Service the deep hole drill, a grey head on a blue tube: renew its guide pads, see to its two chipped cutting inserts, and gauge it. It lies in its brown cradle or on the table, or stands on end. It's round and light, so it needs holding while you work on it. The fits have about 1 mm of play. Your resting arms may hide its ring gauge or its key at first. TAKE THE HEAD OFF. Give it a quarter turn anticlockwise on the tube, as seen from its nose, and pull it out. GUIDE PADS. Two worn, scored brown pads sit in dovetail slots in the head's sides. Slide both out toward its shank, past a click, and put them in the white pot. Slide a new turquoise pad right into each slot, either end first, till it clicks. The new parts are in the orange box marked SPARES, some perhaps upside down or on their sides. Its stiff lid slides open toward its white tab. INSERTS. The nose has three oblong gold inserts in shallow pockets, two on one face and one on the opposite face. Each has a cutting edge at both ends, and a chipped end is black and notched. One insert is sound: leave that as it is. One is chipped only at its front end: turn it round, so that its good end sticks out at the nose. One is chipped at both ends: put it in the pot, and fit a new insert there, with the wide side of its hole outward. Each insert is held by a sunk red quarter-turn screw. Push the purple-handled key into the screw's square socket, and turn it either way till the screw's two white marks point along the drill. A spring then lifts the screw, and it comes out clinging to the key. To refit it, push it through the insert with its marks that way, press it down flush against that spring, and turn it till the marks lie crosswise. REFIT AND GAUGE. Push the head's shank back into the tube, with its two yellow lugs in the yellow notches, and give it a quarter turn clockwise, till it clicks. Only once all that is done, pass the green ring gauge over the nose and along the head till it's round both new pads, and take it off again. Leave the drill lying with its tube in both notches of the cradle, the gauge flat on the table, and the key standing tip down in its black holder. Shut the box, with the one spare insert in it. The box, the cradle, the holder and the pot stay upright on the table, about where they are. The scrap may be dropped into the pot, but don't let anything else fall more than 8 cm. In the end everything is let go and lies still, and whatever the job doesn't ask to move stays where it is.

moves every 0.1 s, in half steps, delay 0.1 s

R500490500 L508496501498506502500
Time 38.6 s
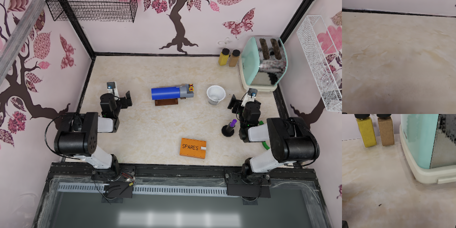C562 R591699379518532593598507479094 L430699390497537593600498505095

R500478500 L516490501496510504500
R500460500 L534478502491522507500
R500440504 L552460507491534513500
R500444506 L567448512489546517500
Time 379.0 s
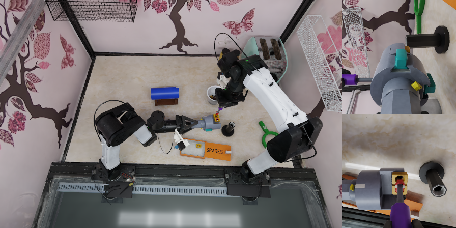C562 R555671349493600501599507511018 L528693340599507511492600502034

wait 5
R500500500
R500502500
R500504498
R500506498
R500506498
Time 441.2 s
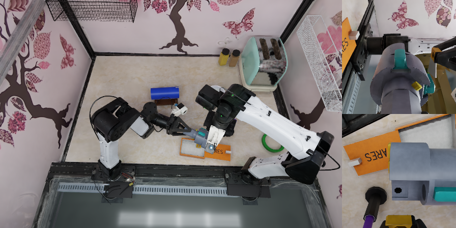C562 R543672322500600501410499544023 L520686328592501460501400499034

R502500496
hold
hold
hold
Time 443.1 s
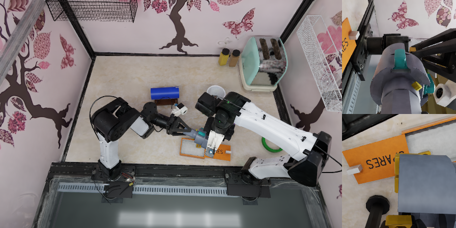C562 R544681321502600500410502543023 L520686328592501460501400499034

R491506511504500506490
R491502511504502506490
R491500511504502504490
R493498510
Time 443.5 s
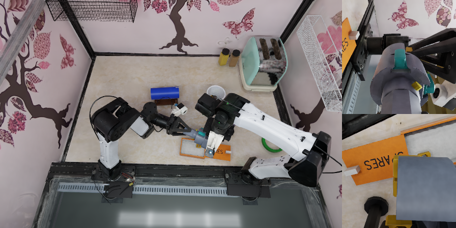C562 R544682321501600500410501543023 L520686328592501460501400499034

R493498510
R493498510
R493498510
R495498508
R496498504
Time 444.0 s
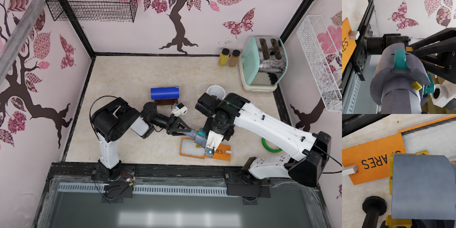C562 R544682322500600501410500543023 L520686328592501460501400499034

R498498502
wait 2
R498500502
hold
R500502502
hold
R500504500
R500506500
R500508500
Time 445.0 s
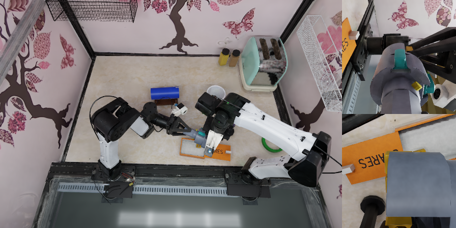C562 R543682322499600502410499543023 L520686328592501460501400499034

R502510498
R502512498
R504512496
R504510496
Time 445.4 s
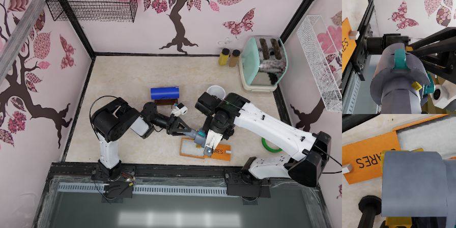C562 R543683323499600503410498543023 L520686328592501460501400499034

R504510494
R504510494
R506510494
R504506496
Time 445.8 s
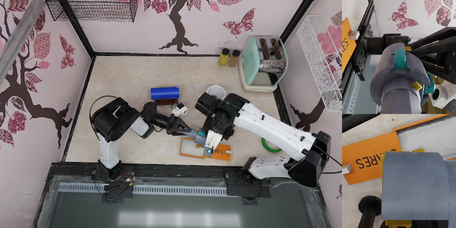C562 R543683323499600503410498543023 L520686328592501460501400499034

R504504496
R504504496
R504504496
R504504496
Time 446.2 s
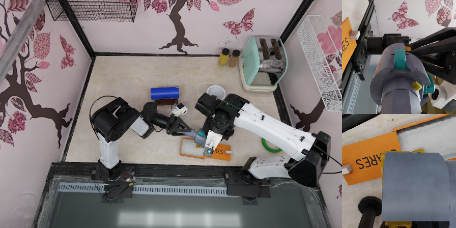C562 R543683323499600503410498543023 L520686328592501460501400500034

R504502496
R504502496
R504502496
R504502496
R502502496
R504502496
R504502496
R504502496
R502502498
R502500498
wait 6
R500496500
R500490500500500500490
R500488500
R494484506
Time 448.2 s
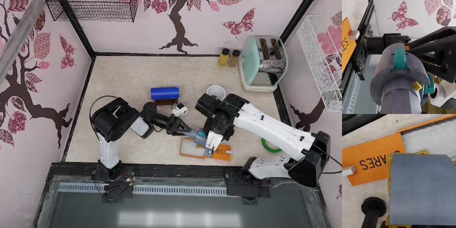C562 R544684322500600501410500543023 L520686327592501460501400499034

R491482507504500504490
R489482507504500506490
R489484509504500506490 L502504502
R487484509506500506490 L502504502
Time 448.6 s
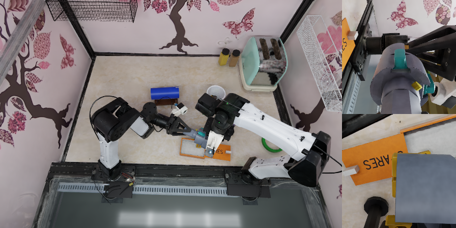C562 R544683321501600500410501543023 L520686327591501460500400498034

R487482511506500506490 L502504502
R485480511505500508490 L502506502
R483480513507500509490 L502506502
R481480513507500511490 L502506502
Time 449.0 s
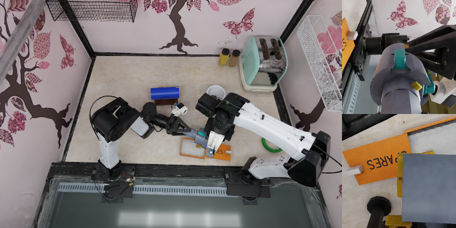C562 R545683321503600499410503544023 L520685327591500460499400498034

R481488513507500511490 L502506502
R481494513507500511490 L502506502
R481496513505500510490 L502506502
R481496511505498510490 L500506502
R481496511505498510490 L500506502
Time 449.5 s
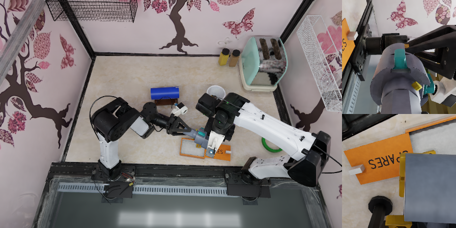C562 R546683321504600499410504544023 L520686327591501460500400498034

R479496511505498510490 L500504502
R479494513507498511490
R479494513507498511490
R479494513507500511490
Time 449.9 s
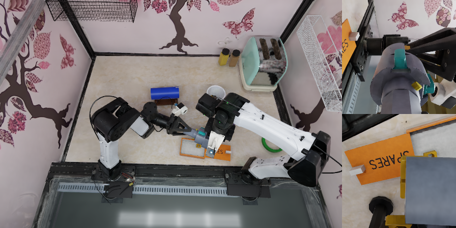C562 R546683321504600499410504544023 L520686328592501461501400499034

R481494513505500510490 L498500496
R485494509505500508490 L498500496
R489494507504500504490 L498500496
R494494504 L498500496
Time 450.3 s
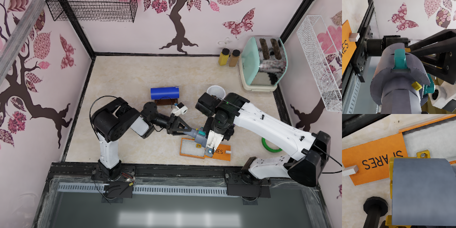C562 R544683322501600501410500544023 L520686328592501461501400499034

R498494504 L498500496
R498494502 L498500496
R498494502 L498500496
hold
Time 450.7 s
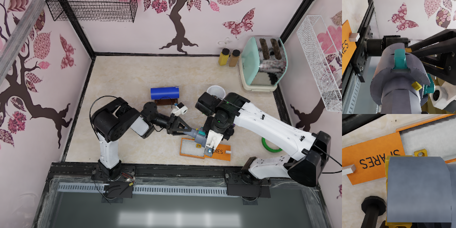C562 R543683322500600501410499544023 L520686328592501461501400499034

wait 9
R504502500
hold
R504502502498500502490
R504504502496502502490
R504504502
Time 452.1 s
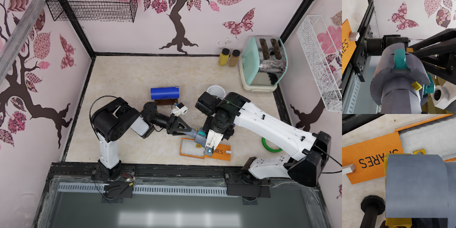C562 R543682323499600502410499544023 L520686328592501460501400499034

R502504500
hold
R500504498
hold
hold
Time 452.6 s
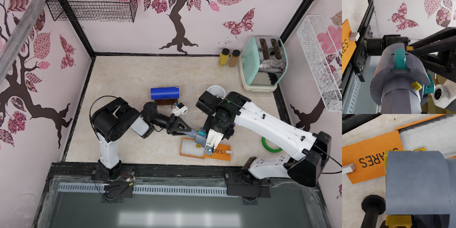C562 R544682323499600501411499545023 L520686328592501460501400499034

R500504498
hold
hold
hold
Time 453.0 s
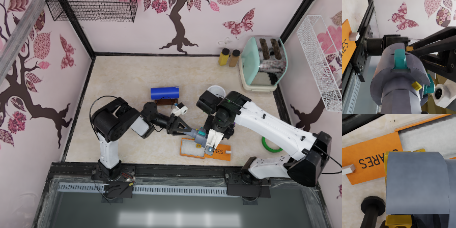C562 R544682323498600500410498544023 L520686328592501460501400499034

hold
hold
hold
hold
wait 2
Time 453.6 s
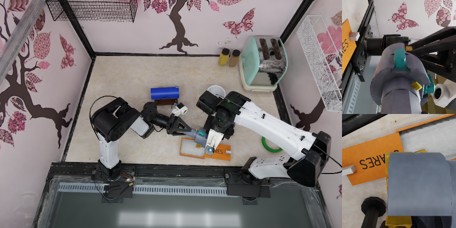C562 R544683323499600500410499544023 L520686328592501460501400499034

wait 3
R500502500
R500504500
R498506502
R498504502
R496504504
R498506502
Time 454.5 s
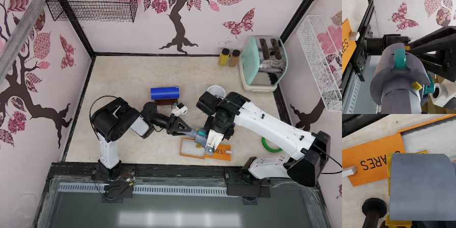C562 R544684322499600499410500544023 L520686328592501460501400499034

R498504502
R498502502
R498502504
R498502504
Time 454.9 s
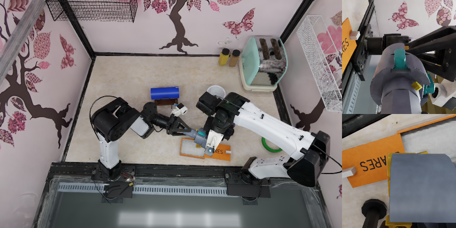C562 R544684322499600499410500544023 L520686328592501460501400500034

R498502504
hold
hold
hold
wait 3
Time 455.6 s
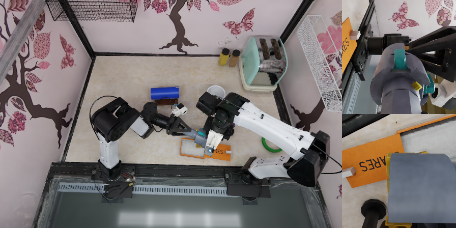C562 R544684322499600499410499544023 L520686328592501460501400500034

hold
hold
hold
R502500500500500500514
R502500500500500500507
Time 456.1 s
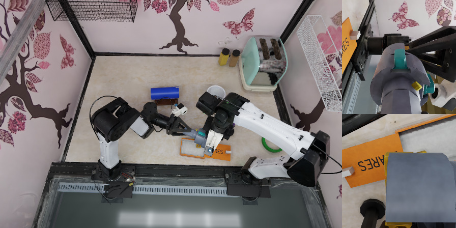C562 R544684323499600500410499544023 L520686328592501460501400500034

R500500500500500500506
hold
R502498496
R502498496
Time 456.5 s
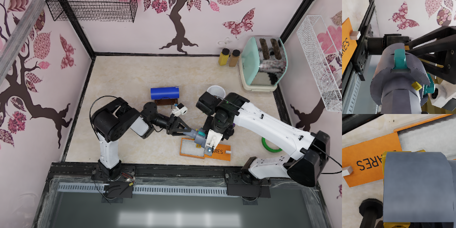C562 R543684323498600500410498544030 L520686328592501460501400500034

R502498496
R500492498
R500486500
R500482500
R500480500
R500472500
R500466500 L500504500
R502458498 L498508500
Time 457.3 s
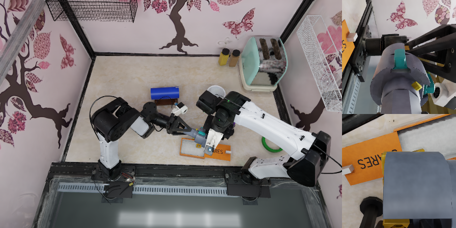C562 R543682323498600500410498544030 L520685328592500460499400497034

R504454496 L498510500496500504490
R504460496 L498510498496500504490
R506470494 L498510500496500504490
R508484495 L498508500496500504490
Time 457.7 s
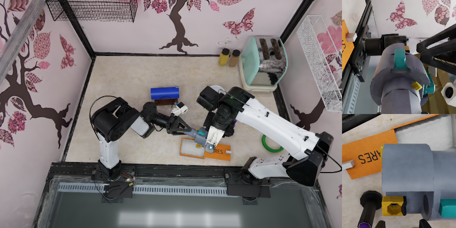C562 R543676324497600501410497544030 L520685328592500460499400497034

R506492494 L498508500496500504490
R504494496 L500508500
R502494496 L500506500
R502494496 L500506500
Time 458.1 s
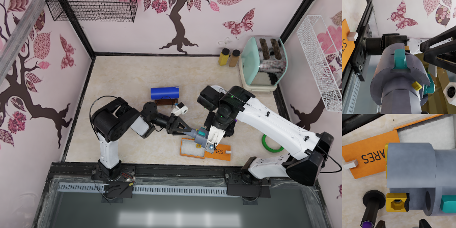C562 R543676323498600501410498544030 L520685328591501460500400498034

R502494496 L498504500
R502494496
R502494496
R502494498
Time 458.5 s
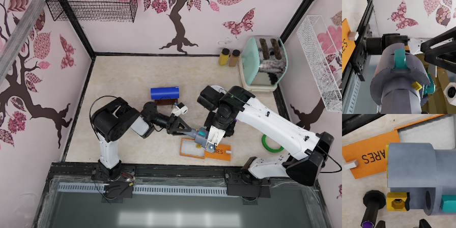C562 R544676323498600500410498544030 L520686328591501460500400498034

R500494498
R498494500
hold
hold
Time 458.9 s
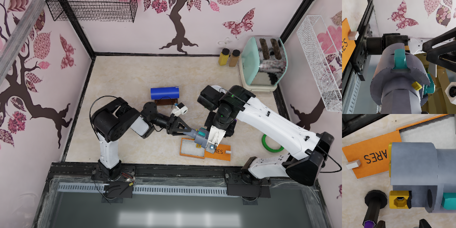C562 R544675323499600500410499544030 L520686328591501460500400499034

hold
hold
R500496502500502500507
R500490502500504500507
R504488506500516500500
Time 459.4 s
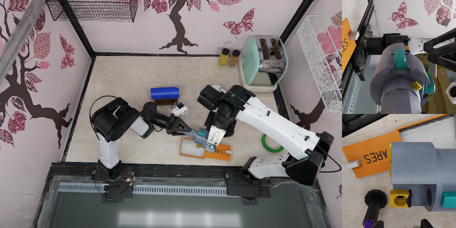C562 R544675323499600500410499544034 L520686328592501460501400499034

R507490509500526500500
R513496513498540500500
R515504515498550500500
R513506517498556500500
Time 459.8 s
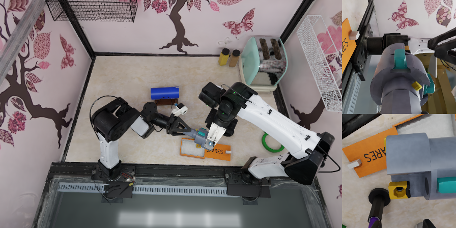C562 R545673325499600500416499554036 L520686328592501460501400499034

R513508517500560500500
R511510517500560500500
R513512517500562500500
R513514519500562500500
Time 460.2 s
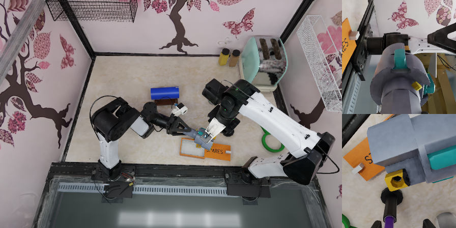C562 R548674327499600500434499575036 L520686328592501460501400499034

R513518519500562500500
R513520519500562500500
R513520519500562500500
R513518521500562500500
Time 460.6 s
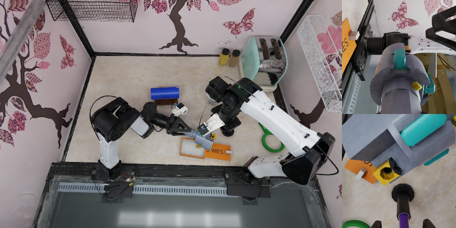C562 R551675329500600500458500591036 L520686328592501460501400499034

R513518521500562500500
R515520521500562500500
R515520519500562500500
R515518519502562500500
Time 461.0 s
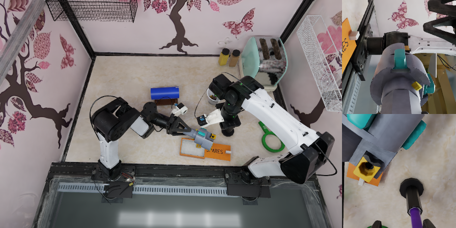C562 R553676332500600499485501599036 L520686328592501460501400499034

R515518519502562500500
R515518519502562500500
R517518519502562500500
R517518519502562500500
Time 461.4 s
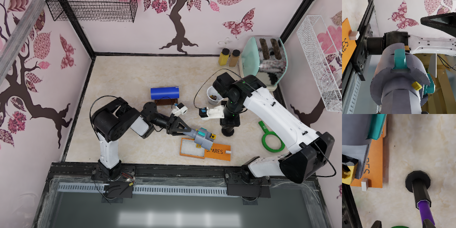C562 R557677334500600499514501599036 L520686328592501460501400499034

R517520519502562500500
R517520519502562500500
R517520521502562500500
R517518521502562500500
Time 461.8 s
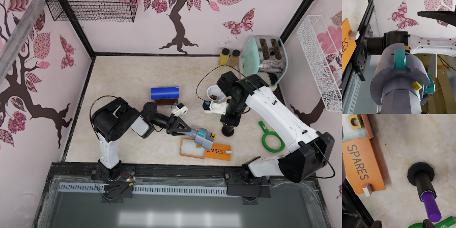C562 R560678335501600499542501591036 L520686328592501460501400499034

R517518519502562500500
R517520519502560500500
R517520517502560500500
R519520517502562500500
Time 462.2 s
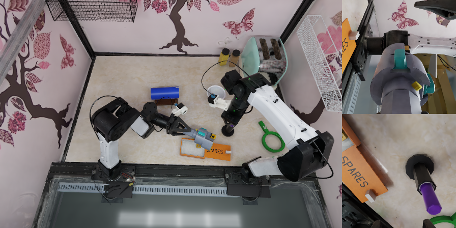C562 R563680337501600498566501575036 L520686328592501460500400499034

R519518517502562500500
R519518517504562500500
R519518517504562500500
R519520517504562500500
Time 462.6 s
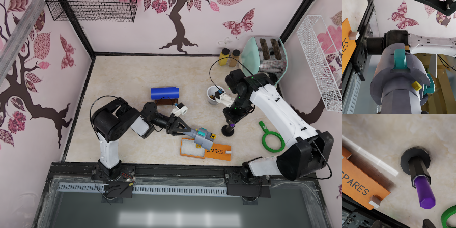C562 R566681338501600498585500553036 L520686328592501460500400499034

R521518519504562500500
R519518517504562500500
R519518517504558500500
R513516513502544500500
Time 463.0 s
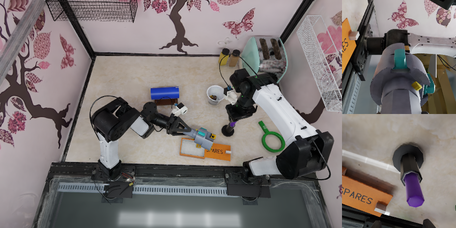C562 R569682339501600498596500527036 L520686328592501460500400499034

R511518513502538500500
R509520513502536500500
R509520513504532500500
R507522511504526500500
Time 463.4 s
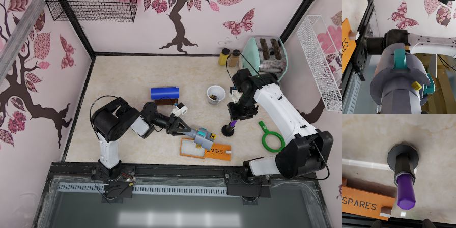C562 R571683340501600497600499510036 L520686328592501460500400499034

R505524510504520500500
R503520510504514500500
R501514510504510500500
R501510510504506500500
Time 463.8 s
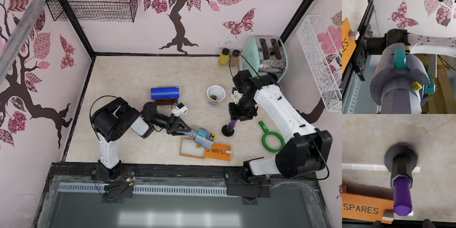C562 R572685340501600497600499502036 L520686328592501460500400499034

R501510508504506500500
R501510508504504500500
R501510508504504500500
R502508506
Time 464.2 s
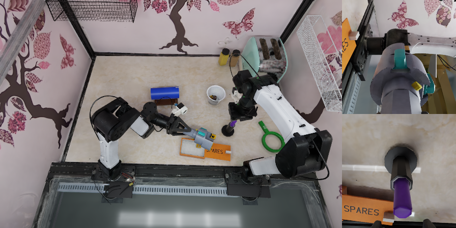C562 R572686340501600497600499501036 L520686328592501460500400499034

R500504506
hold
hold
hold
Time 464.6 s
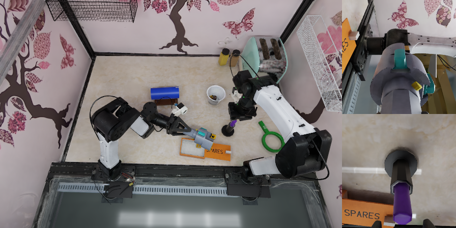C562 R572687341500600499600500499036 L520686328592501460500400499034

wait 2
R500502498
R502506498
R502514498500502500500
R504520498
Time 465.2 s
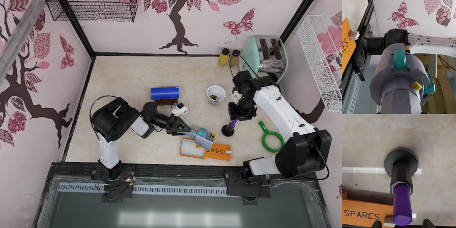C562 R572687341501600498600499499036 L520686328592501460500400499034

R502524500
R502526504
R499526508
R499526508
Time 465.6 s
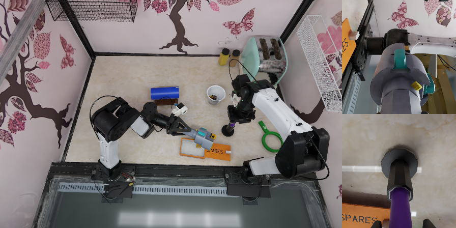C562 R573692340501600497600499499036 L520686328592501460500400499034

R499516510
R499514510
R499512510
R500514506
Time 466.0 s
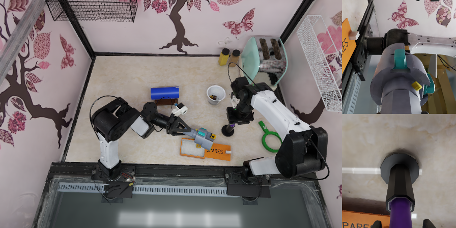C562 R572695340501600498600499499036 L520686328592501460500400499034

R500514504
R500516504
R500512504
R500508504
